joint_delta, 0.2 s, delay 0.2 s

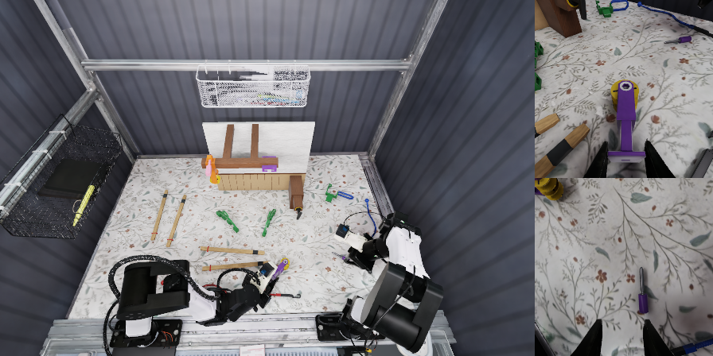R joints -31 74 44 -62 -26 -86, 194 -333 83, 20 40 -89, 82 -56 -7, 34. L joints -80 110 30 51 -31 -16, 151 -75 31, 63 -65 -43, -72 -69 -1, 29. Camera -131 -53 891, 64 -2 -77, -2 -100 0

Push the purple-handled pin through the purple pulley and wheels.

R360612510505419286499 L500500500500500500499
